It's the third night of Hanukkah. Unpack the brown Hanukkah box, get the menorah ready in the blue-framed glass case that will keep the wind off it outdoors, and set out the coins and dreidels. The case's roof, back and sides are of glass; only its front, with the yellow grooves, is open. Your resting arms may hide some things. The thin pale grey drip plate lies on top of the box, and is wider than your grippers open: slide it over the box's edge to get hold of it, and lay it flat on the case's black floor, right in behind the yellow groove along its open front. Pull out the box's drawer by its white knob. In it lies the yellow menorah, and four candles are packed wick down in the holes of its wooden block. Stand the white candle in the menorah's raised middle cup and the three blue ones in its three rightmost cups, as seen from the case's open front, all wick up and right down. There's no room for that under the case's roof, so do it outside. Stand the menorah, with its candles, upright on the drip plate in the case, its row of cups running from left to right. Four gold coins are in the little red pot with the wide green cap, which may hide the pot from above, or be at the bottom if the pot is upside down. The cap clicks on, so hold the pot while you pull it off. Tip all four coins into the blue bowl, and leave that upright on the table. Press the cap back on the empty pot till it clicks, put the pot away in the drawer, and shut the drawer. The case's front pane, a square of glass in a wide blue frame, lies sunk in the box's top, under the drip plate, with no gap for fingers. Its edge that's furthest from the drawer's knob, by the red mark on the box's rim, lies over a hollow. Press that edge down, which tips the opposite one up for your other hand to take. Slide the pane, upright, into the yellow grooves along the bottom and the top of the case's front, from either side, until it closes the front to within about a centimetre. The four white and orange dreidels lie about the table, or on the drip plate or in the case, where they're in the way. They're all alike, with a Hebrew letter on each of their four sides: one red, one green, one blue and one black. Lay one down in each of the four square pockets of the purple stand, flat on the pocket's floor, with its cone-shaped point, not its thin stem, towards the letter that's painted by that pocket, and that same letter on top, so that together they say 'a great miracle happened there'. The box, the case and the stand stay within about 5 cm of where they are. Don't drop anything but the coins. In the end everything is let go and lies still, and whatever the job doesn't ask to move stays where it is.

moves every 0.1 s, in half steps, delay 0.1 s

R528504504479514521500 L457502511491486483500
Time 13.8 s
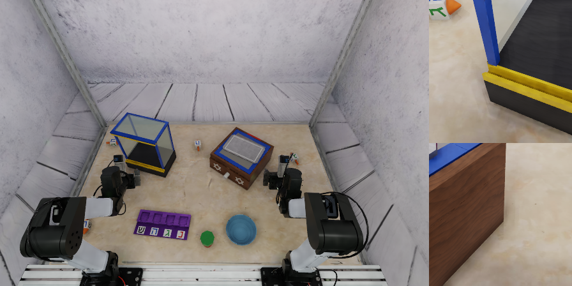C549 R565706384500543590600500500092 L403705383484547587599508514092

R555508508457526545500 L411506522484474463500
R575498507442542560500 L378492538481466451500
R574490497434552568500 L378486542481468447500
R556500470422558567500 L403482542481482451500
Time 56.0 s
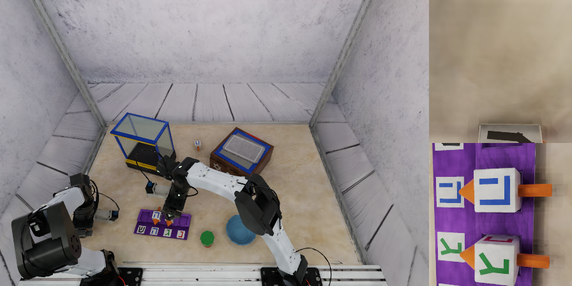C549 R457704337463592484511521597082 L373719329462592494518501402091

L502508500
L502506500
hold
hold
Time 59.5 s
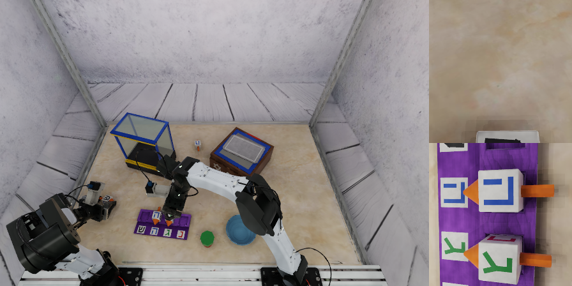C549 R457704337463591484511522597082 L388718355527561575595498468071

L493494522514500503500
L497492516510500501500
L497492510506500502500
L497492508
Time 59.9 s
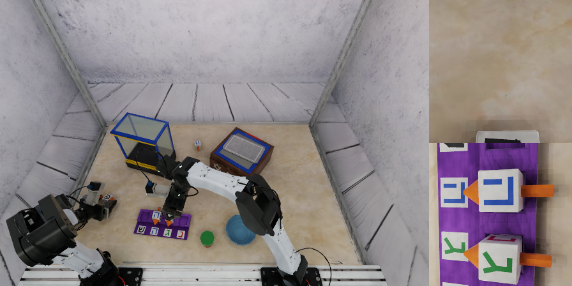C549 R457704337463591484511522597082 L387718357526558577595501467071

L497492508
L499492508
L499492508
L499492508
L497492508
L497492508
L497492508
L499492508
L499492508
L499492508
L499492508
L497492508
L497492508
L497492508
L499492508
L499492508
L498492506
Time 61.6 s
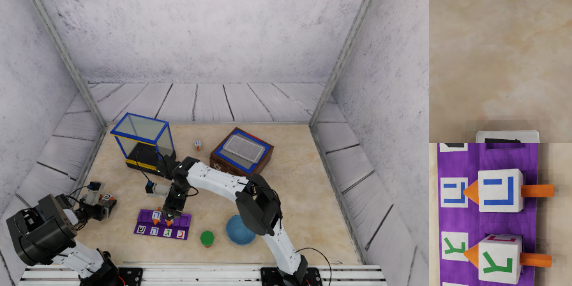C549 R457704337463591484511522597082 L387718357526558578595501468071

L498494506
L498494506
L498494506
L498492506
L498492506
L498494506504500500521
L498494506504500500521
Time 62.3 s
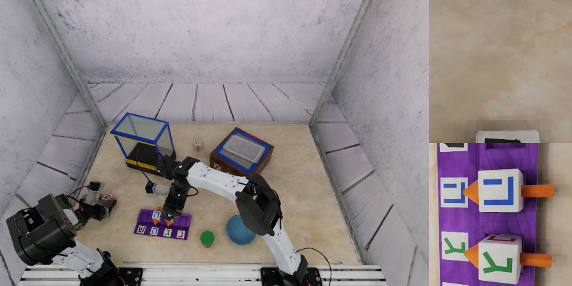C549 R457704337463591484511522597082 L387718357526557578595501468078

L500494506502500500513
L500494504
L502494504
L502494504
L500486498
L497478492
L492454474
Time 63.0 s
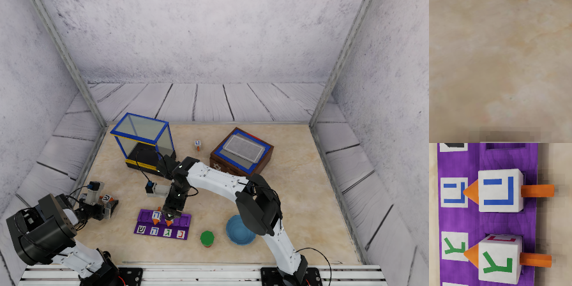C549 R457704337463591484511522597082 L387718357526558577595500468091

L486428463
L488422471482504507500
L503434482461506513500
L520462497425506519500
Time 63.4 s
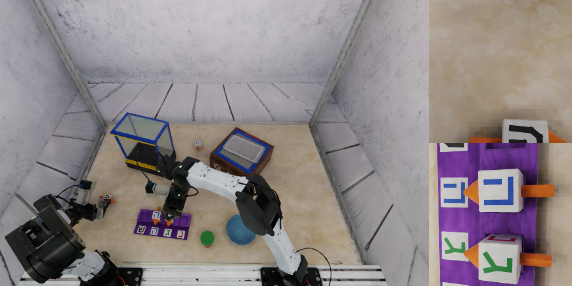C549 R457704337463591484511522597082 L382706355522560577595505469091

L526490498395500525500
L522506495376492532500
L509516481366484537500
L500518464361480543500
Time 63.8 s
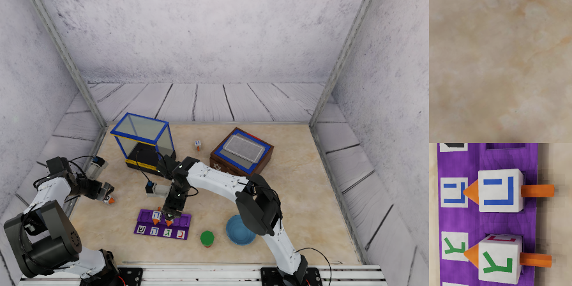C549 R457704337463591484511522597082 L388701366515590540592503460091

L495506452361480547500
L488498439396482537500
L485490425432486527500
L487482417459488517500
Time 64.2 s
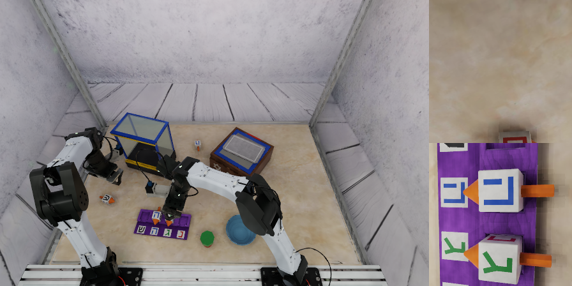C549 R457704337463591484511522597082 L390705368498600493593499463091

L486480443475492512500
L490482463485496509500
L490482473490496507500
L492484476492498505500
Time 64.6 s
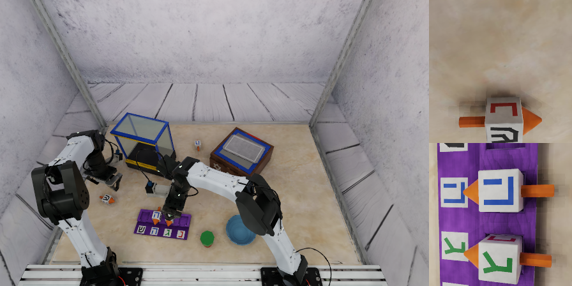C549 R457704337463591484511522597082 L389704364496599485594499466091

L493484478492498505500
L493484478492498505500
L493484478492498505500
L493484478492498505500
L493484480492498505500
L493484484494498504500
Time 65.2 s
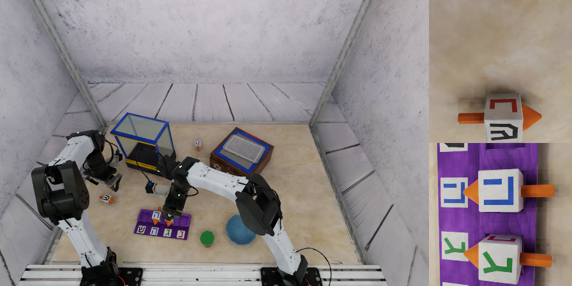C549 R457704337463591484511522597082 L389704362495598483594498466091

L495486490
L496486494
L496488496
L496488498
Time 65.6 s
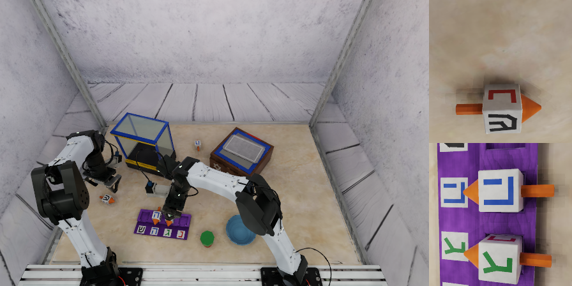C549 R457704337463591484511522597082 L389704361495598481594498466091

L498488498
L491508489
L487530479
L486540477
L487538485
L490524501508502503500
L490520505508502503500
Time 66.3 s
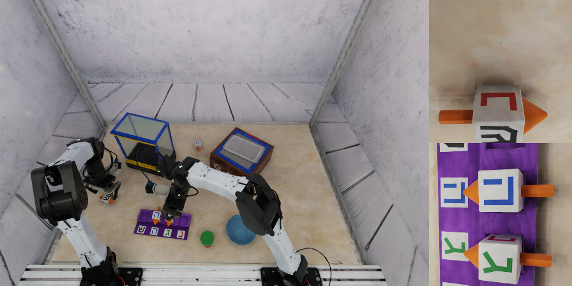C549 R457704337463591484511522597082 L387711357496597478595497469091

L492516505508502503500
L492516503506504504500
L494518500506504504500
L494518500504504502500
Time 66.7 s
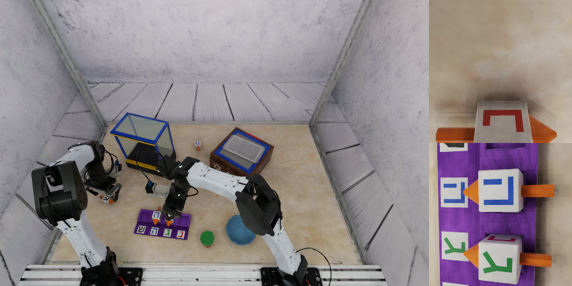C549 R457704337463591484511522597082 L387715356495598479595498469091

L494518500504504502500
L494518500504504502500
L494522498
L496524496
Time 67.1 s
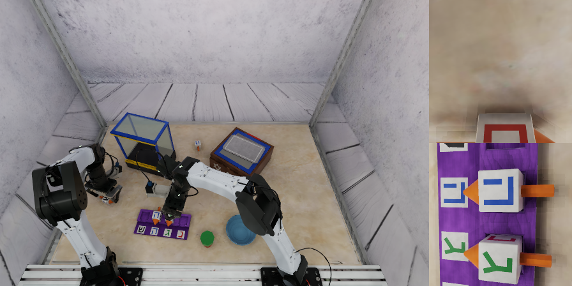C549 R457704337463591484511522597082 L387717356495598480595499469091

L494518498
L496512500
L496508500
L498508500
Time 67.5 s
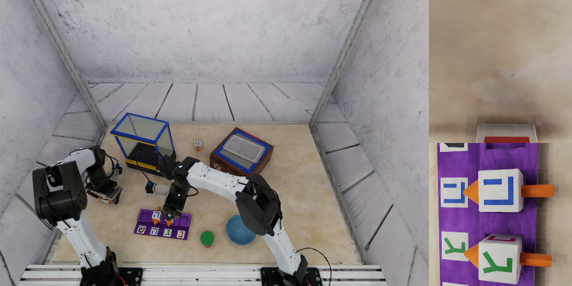C549 R457704337463591484511522597082 L386719356495598482595499469091

L498508498
L498506496
L498506496
L498506496
L498506496
L498506496
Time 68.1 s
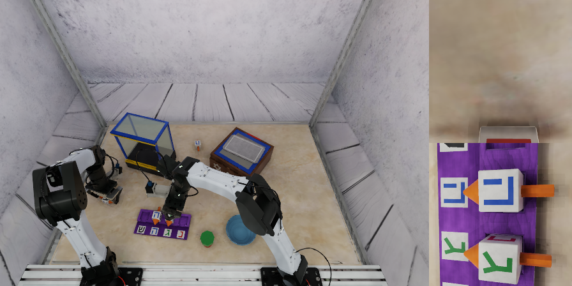C549 R457704337463591484511522597082 L386719356495598482595499469091

L498506496
L498506496
L500504498
hold
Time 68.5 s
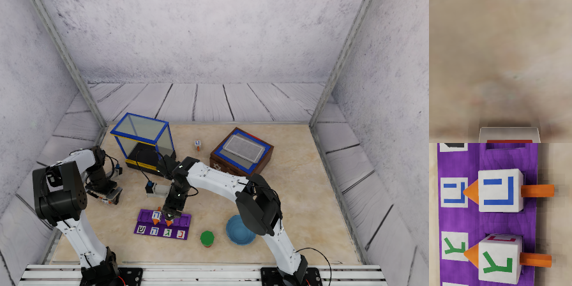C549 R457704337463591484511522597082 L386719356494598482595499467091

hold
hold
L500502500500500500474
L500502500500500500474
L500502500500500500486
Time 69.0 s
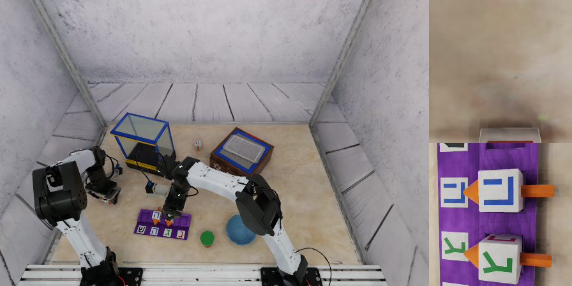C549 R457704337463591484511522597082 L386719356494598482595500467071

L502502500500500500494
L502502500500500500495
L500502500500500500495
L500502500500500500505
L500502500
L502502500
hold
L502468500
L502434500
L531424508515512485500
L557420520532524470500
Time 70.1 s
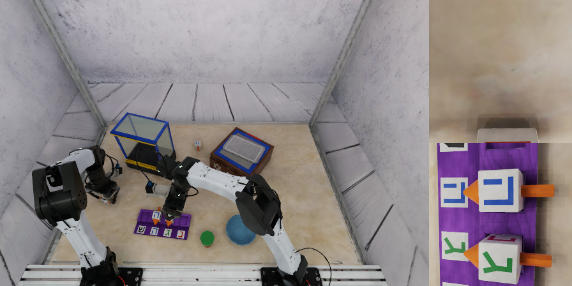C549 R457704337463591484511522597082 L386716356494598482594499466071

L598438528553540448500
L630460534564554432500
L649478544573562423500
L656478562583566416500
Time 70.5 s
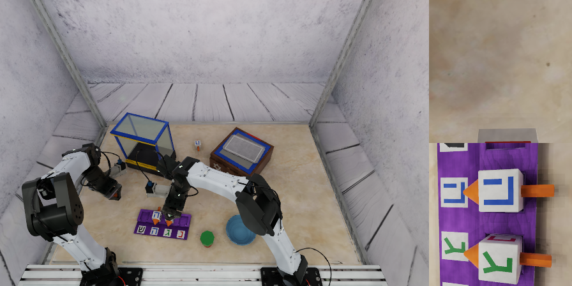C549 R457704337463591484511522597082 L400711357519598503584485447071

L659468574591568414500
L661458578599570413500
L663448578602570411500
L663446574602570409500
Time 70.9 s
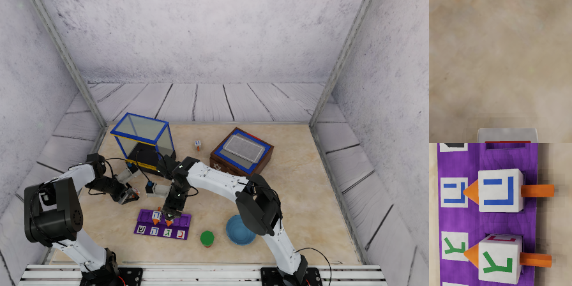C549 R457704337463591484511522597082 L421712362559578523556482419071

L628464562583556426500
L593482546566542442500
L552494533548524461500
L532504524534514474500
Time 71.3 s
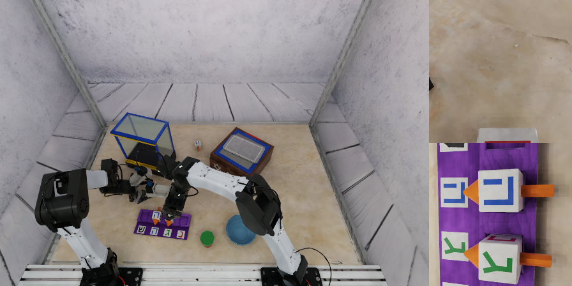C549 R457704337463591484511522597082 L435715368582550526534494406071

L521506517525510482500
L519506513519508487500
L517496511515508487500
L514494505509506491500
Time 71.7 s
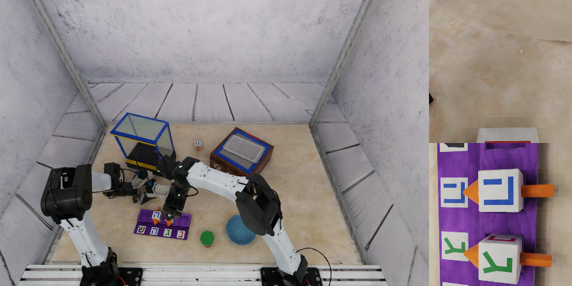C549 R457704337463591484511522597082 L436718370585544528532499405071

L514494501506506494500
L512494499504504494500
L512494499504504494500
L512494499504504494500
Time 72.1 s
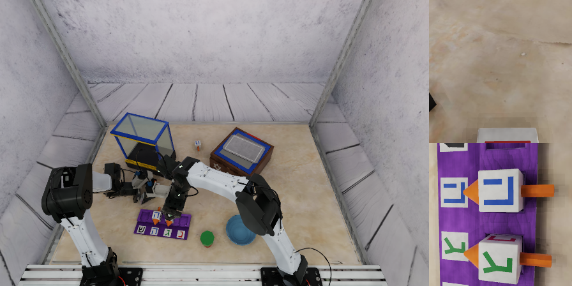C549 R457704337463591484511522597082 L437718370585544529532501405071

L512494499502504494500
L512494499502504494500
L512494499502504494500
L512494499502504494500
L512494499502504494500
L512494499502504494500
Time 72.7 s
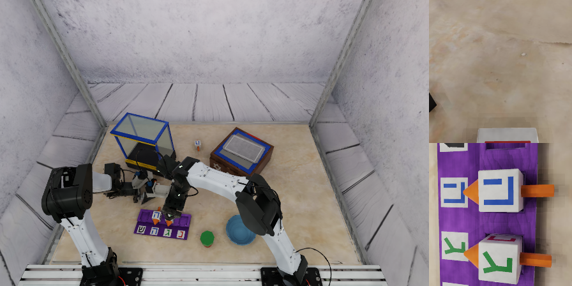C549 R457704337463591484511522597082 L437718370585543529531501405071

L512494499502504494500
L508494497500504494500
L506494498
L504494500
